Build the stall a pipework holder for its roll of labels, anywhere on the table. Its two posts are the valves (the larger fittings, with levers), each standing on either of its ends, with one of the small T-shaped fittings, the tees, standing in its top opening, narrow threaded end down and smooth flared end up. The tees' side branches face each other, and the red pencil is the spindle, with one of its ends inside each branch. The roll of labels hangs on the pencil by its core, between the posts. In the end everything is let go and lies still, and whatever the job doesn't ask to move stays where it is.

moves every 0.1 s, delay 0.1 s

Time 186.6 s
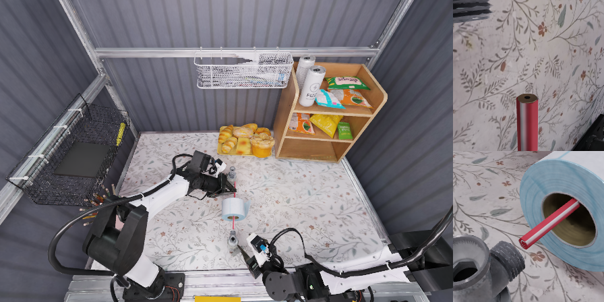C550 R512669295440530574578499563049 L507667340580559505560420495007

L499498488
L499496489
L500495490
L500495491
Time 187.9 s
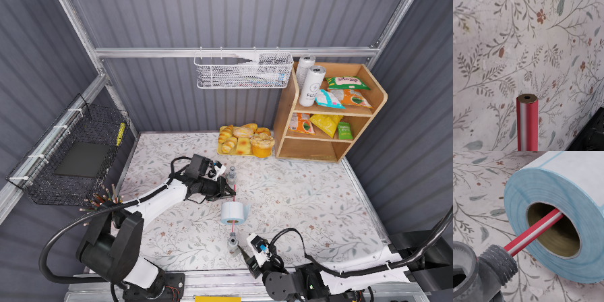C550 R512669295440530574578499563049 L506667336581559504559419494007

hold
L500499502
L500499504
L500499506
L500499509
L501499510
L502499511
L501500512
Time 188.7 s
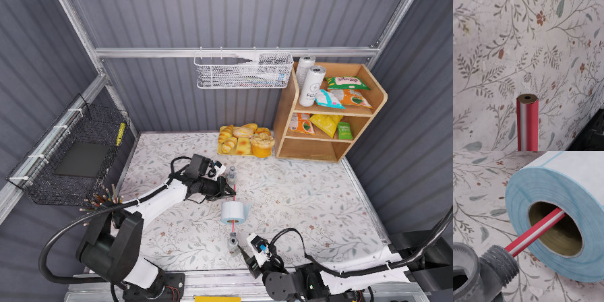C550 R512669295440530574578499563049 L507666337581559505559419494007

L501502512
L499505509
L499507507
L498507506
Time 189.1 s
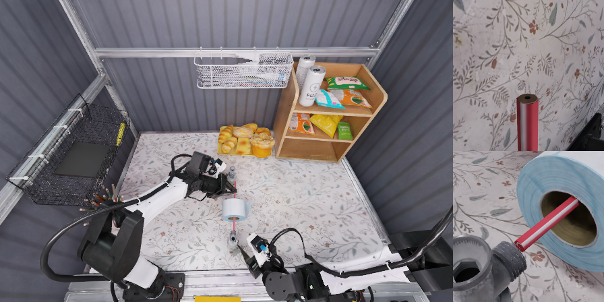C550 R512669295440530574578499563049 L507665338581558506558419493007

L499506506
L499506506
L499506506
L499505505
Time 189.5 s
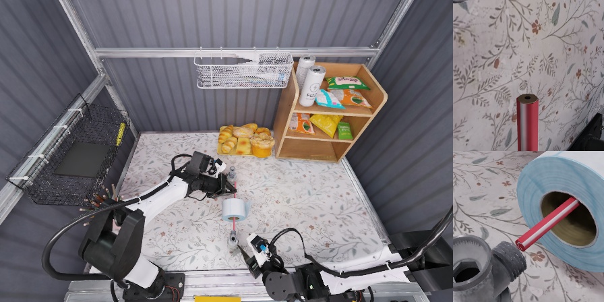C550 R512669295440530574578499563049 L507666339581559506559420495007

L499503502
hold
hold
hold
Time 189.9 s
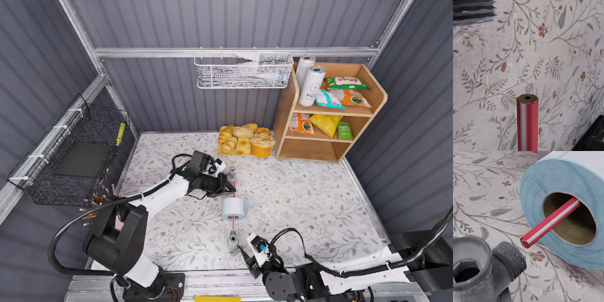C550 R512669295440530574578499563049 L507667340581559505559420495007

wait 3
L501499498
L501499496
L501499496
L501499495
L501499495
L501499494
L501499494
L500499493
L500499492
L500499491
L500499490
L499499489
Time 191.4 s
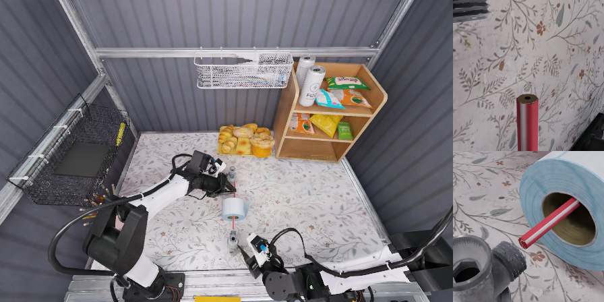C550 R512669295440530574578499563049 L507667340581559504559419494007

L499498489
L500496490
L500496491
L500496491
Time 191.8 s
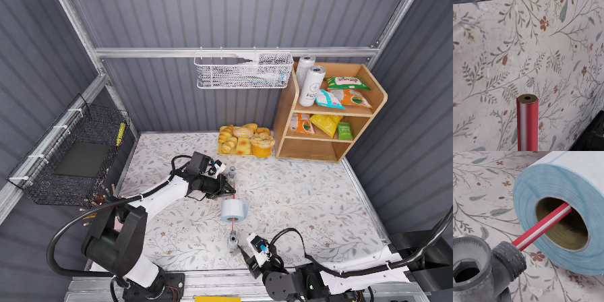C550 R512669295440530574578499563049 L506667338581559504559420495007

L500497491
L501497492
L501497493
L501497493
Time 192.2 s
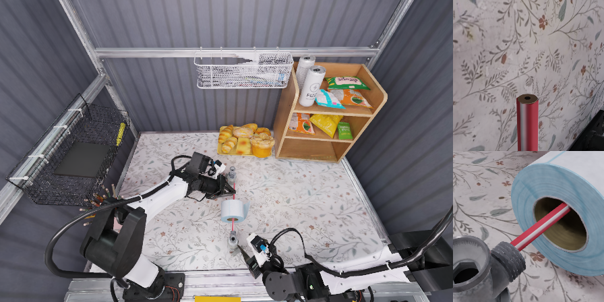C550 R512669295440530574578499563049 L506667338581559504559419495007

L501497493
L500498494
L500499498
hold
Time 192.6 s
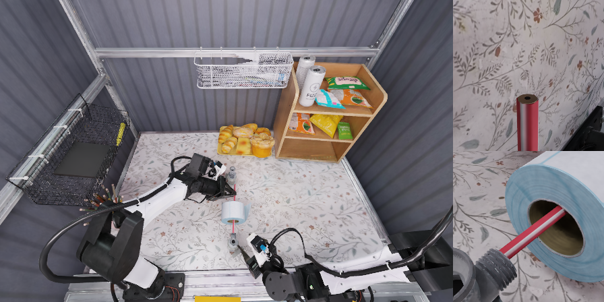C550 R512669295440530574578499563049 L507666336581558504558419494007

L499502502
L499502501
L499502501
hold
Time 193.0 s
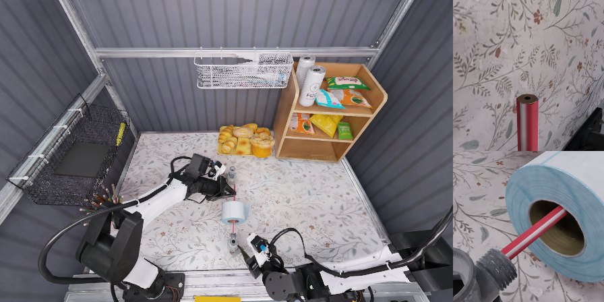C550 R512669295440530574578499563049 L506666336581558504559419495007

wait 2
L500500502
L500499503
L500499506
L500499508
L501499510
L502499511
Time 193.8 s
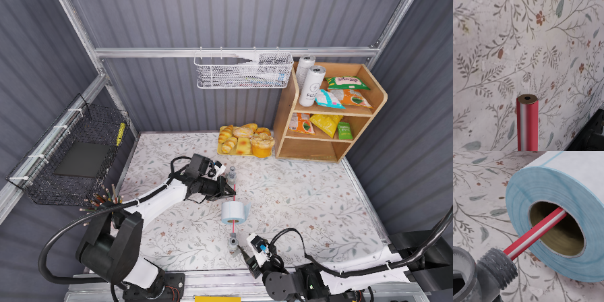C550 R512669295440530574578499563049 L506666337581559505559419494007

L502500511
L500502511
L500503509
L499502508
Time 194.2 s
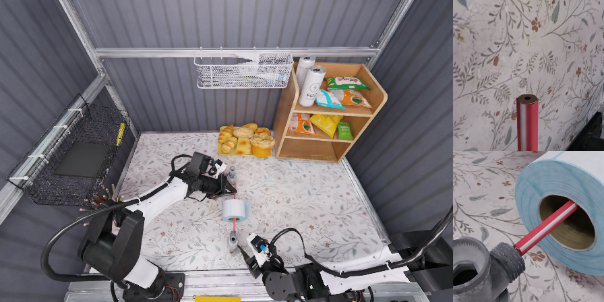C550 R512669295440530574578499563049 L507666338581559505559419494007

L499502506
L499502506
L499502507
L499502507
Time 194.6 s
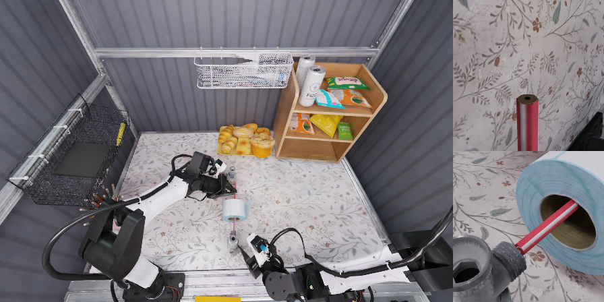C550 R512669295440530574578499563049 L507666338581559505559420494007

L499502505
hold
hold
hold
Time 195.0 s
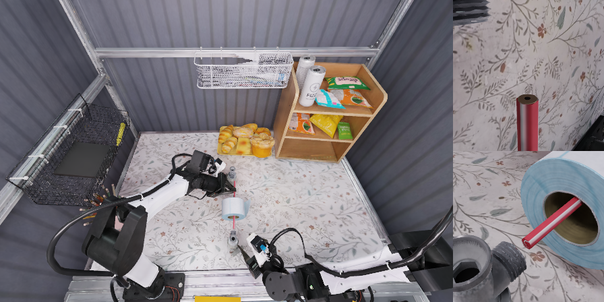C550 R512669295440530574578499563049 L507667340580559505560420494007

L501499499
L501498499
hold
hold
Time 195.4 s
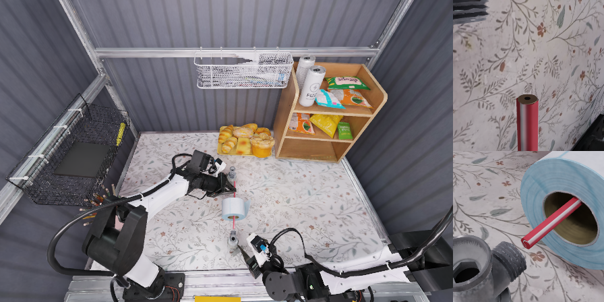C550 R512669295440530574578499563049 L507666340580559505559420494007

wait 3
L499500499
L498501497
L498501497
L498501496
L499501495
L499501494
L499501493
L500501492
L500501491
L499501490
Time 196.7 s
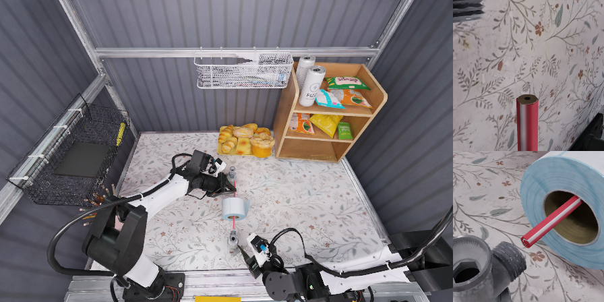C550 R512669295440530574578499563049 L507666340581559504559420495007

L499500490
L499498490
L500497490
L500496490
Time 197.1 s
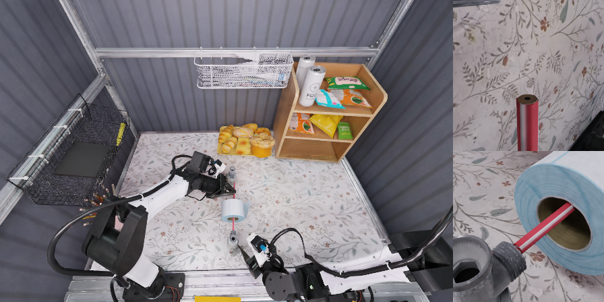C550 R512669295440530574578499563049 L506667339580559504559420495007

L500496491
L500497492
L500497492
L500498492
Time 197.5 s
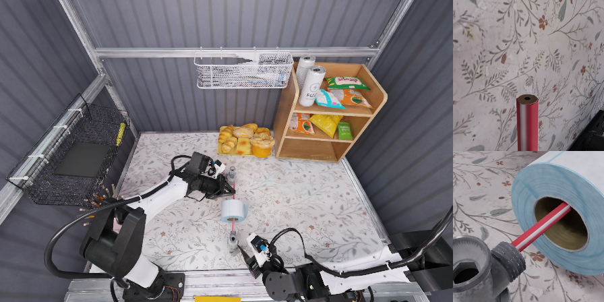C550 R512669295440530574578499563049 L506667338581559504559420495007

L500498493
L500498493
L501498494
L501499497
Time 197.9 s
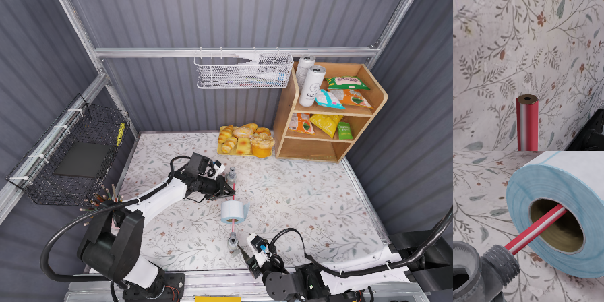C550 R512669295440530574578499563049 L506666336581559504559419494007

hold
L499501502
L499502501
L499501501
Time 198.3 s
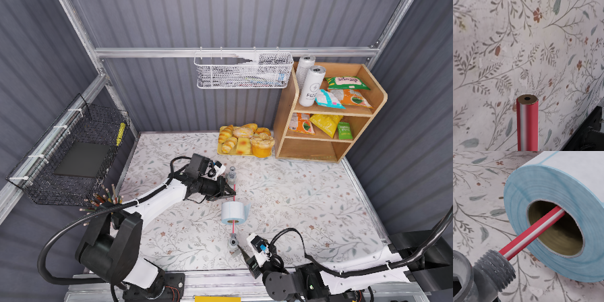C550 R512669295440530574578499563049 L506666336581558504558419494007

L499501501
hold
hold
L500500503
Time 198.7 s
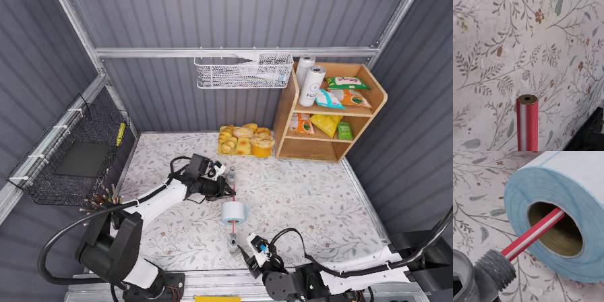C550 R512669295440530574578499563049 L506666336581559505559419495007

L500500504
L500500506
L501499508
L501499509
L502499510
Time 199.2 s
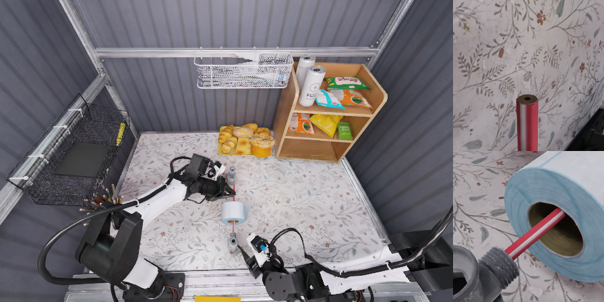C550 R512669295440530574578499563049 L506666336581559505559420494007

L502499511
L501500512
L501501510
L500503508
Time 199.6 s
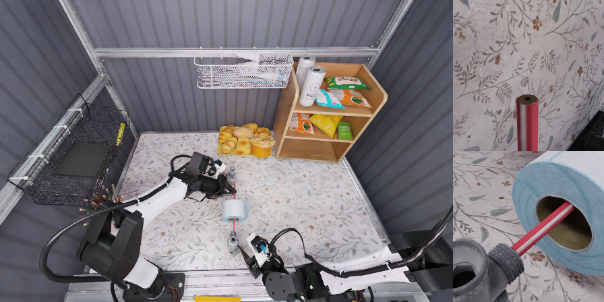C550 R512669295440530574578499563049 L507665338581559506559420493007

L500504506
L500504505
L500503506
L500502504
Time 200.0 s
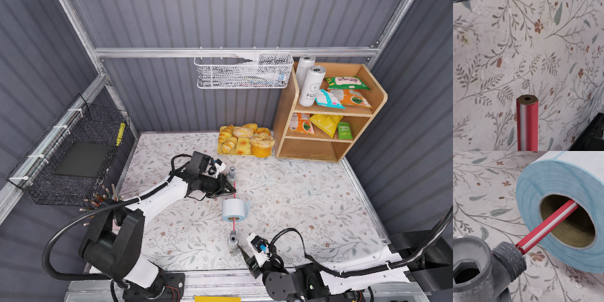C550 R512669295440530574578499563049 L507666339580559505560420494007

L500500502
hold
L501498499
hold
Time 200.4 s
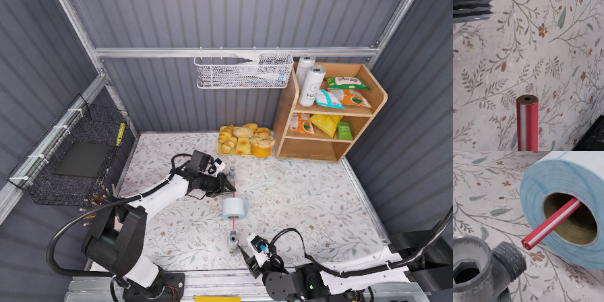C550 R512669295440530574578499563049 L506666340580559505560420494007

hold
hold
hold
hold
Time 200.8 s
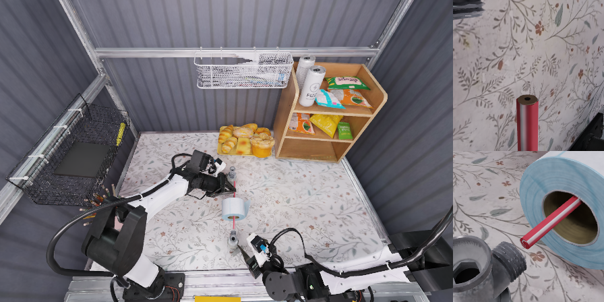C550 R512669295440530574578499563049 L507666340581559504559419494007

L499501499
L498501498
L498501498
L498501497
L499501496
L499501495
L499501495
L499501494
L499501492
L500501491
L500501489
L500501488
L499499489
L499497490
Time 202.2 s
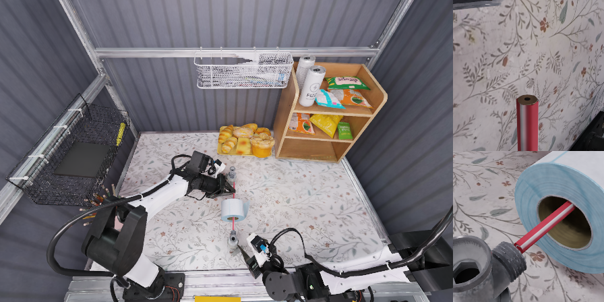C550 R512669295440530574578499563049 L506667339580559504559420495007

L500495491
L500495492
L500496493
L501497493
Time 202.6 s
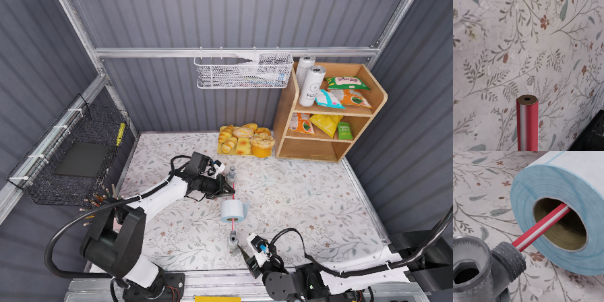C550 R512669295440530574578499563049 L506667338581559504559420495007

L500497493
L500497493
L501497494
L501498497
hold
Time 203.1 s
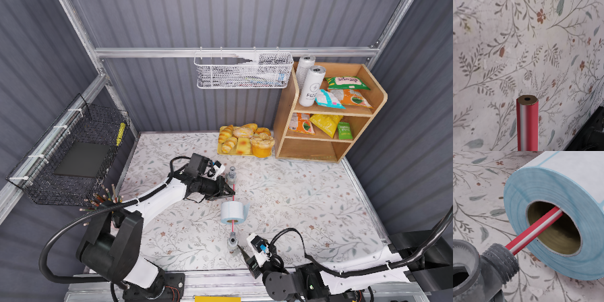C550 R512669295440530574578499563049 L506666336581558504559419494007

hold
L499500502
hold
hold
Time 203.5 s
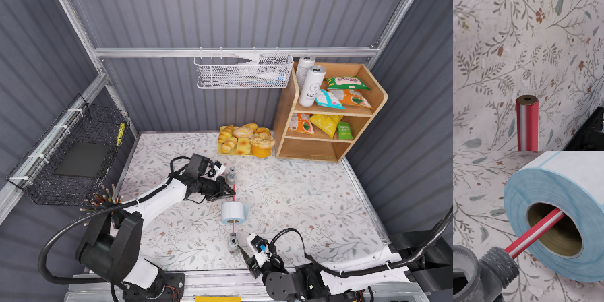C550 R512669295440530574578499563049 L506666336581559504559419494007

hold
L500500502
L500500504
L500500506
L500500508
L501500509
L501499511
L501500512
L501502512
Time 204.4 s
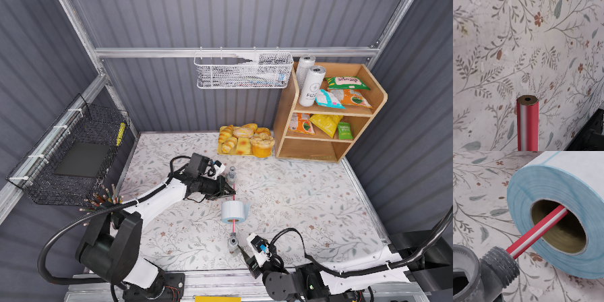C550 R512669295440530574578499563049 L506665338581558506559419493007

L500505509
L500507506
L499506505
L499506505
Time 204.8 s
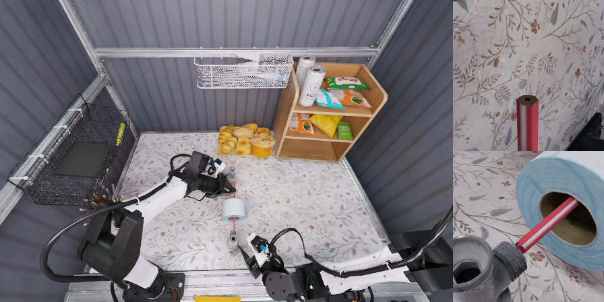C550 R512669295440530574578499563049 L506665338581558506559419493007

L500505506
L500505506
L500505504
L499503501
L500501499
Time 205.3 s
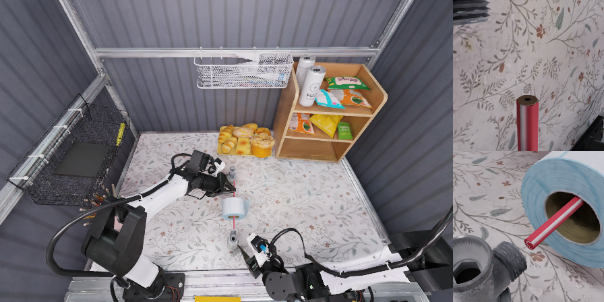C550 R512669295440530574578499563049 L506666340580559505560420495007

hold
hold
hold
hold
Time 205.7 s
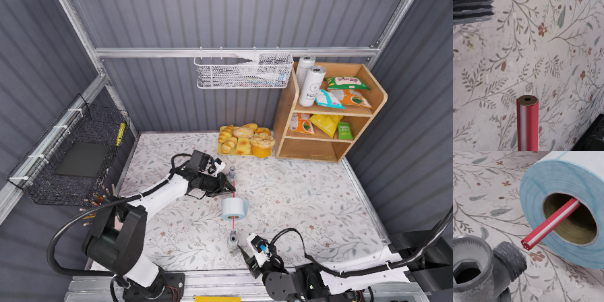C550 R512669295440530574578499563049 L506666340581559505559420494007

hold
L500499499
L500498498
L500497497
L500497497
L500497497
L500497497
L500497498
L500497498
L500497498
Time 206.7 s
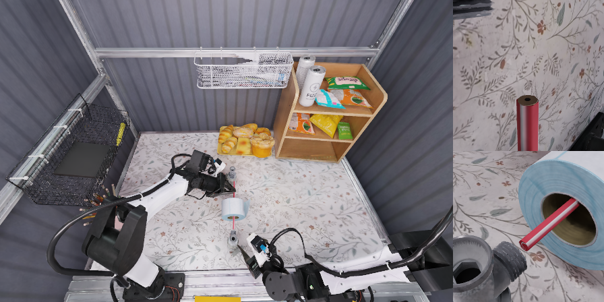C550 R512669295440530574578499563049 L506666340581559504559420495007

L500497498
L500497498
L500498498
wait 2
L500502499
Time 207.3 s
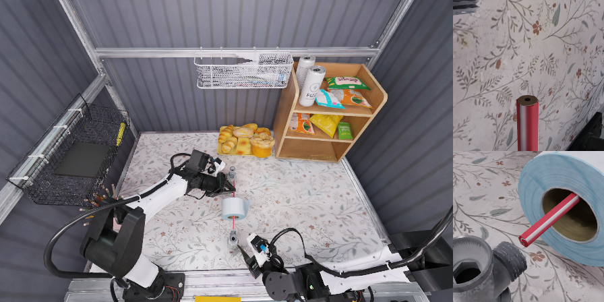C550 R512669295440530574578499563049 L506665340581559505559419494007

L500503499
L500503499
L499502500
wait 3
L500501500
L499501500
L499501499
L500500498
L500500497
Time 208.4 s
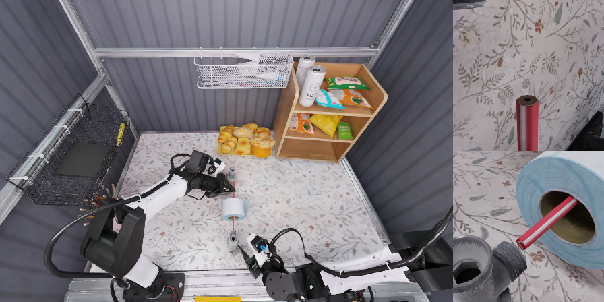C550 R512669295440530574578499563049 L506666339581559504559419495007

L500499498
L500499498
L500498498
L500499498
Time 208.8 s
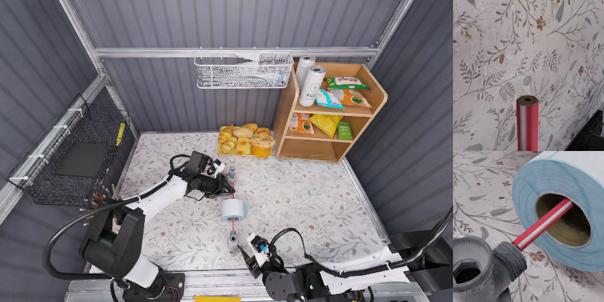C550 R512669295440530574578499563049 L506666338581559504559419495007

L501498498
L501499497
L501499496
L501499496
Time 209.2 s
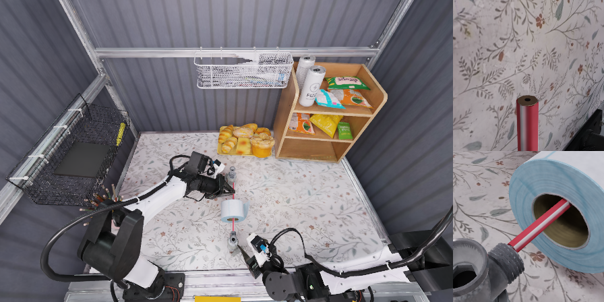C550 R512669295440530574578499563049 L505666337581559504559419495007

L500499496
L500500498
L500500499
hold
